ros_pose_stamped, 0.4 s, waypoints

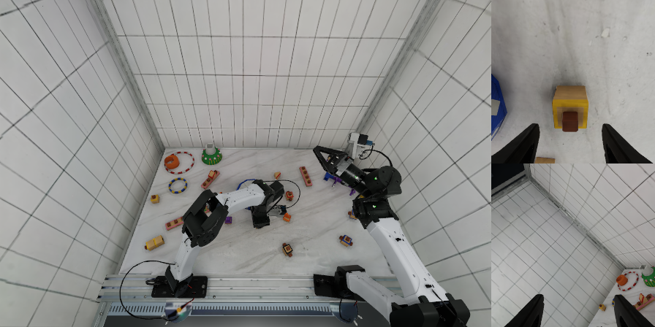R 299 -164 455, 61 75 25, 62 -26 -74, 62. L 250 2 51, -1 2 -100, -99 -16 1, 54. Camera -129 61 893, 65 0 -76, 0 -100 0
right_pose: {position: {x: 0.2988, y: -0.1636, z: 0.4552}, orientation: {x: -0.611, y: -0.007, z: -0.506, w: 0.609}}
right_gripper: {position: 0.0622}
left_pose: {position: {x: 0.2496, y: 0.0019, z: 0.0513}, orientation: {x: -0.763, y: 0.646, z: 0.008, w: 0.004}}
left_gripper: {position: 0.0542}

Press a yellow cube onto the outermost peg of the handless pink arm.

right_pose: {position: {x: 0.2989, y: -0.1634, z: 0.4549}, orientation: {x: -0.612, y: -0.007, z: -0.505, w: 0.609}}
right_gripper: {position: 0.0625}
left_pose: {position: {x: 0.2509, y: 0.0006, z: 0.0236}, orientation: {x: -0.766, y: 0.643, z: 0.006, w: 0.000}}
left_gripper: {position: 0.0549}
